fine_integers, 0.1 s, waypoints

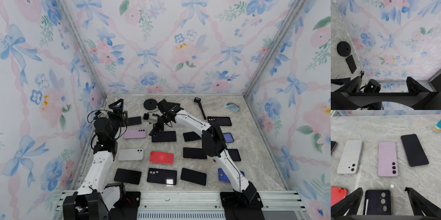R 385 172 76, -5 69 -72, 100 4 -3, 91. L 374 295 301, 98 -21 0, 0 0 100, 91. Camera -117 75 885, 63 0 -78, 0 -100 0
38460,17192,7570,-17335,-17801,-6691,9096,37362,29535,30073,13005,10508,10522,9125

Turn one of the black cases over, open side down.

37856,8519,7518,-18270,-18874,-6070,9188,37362,29536,29960,12985,10472,10504,9220
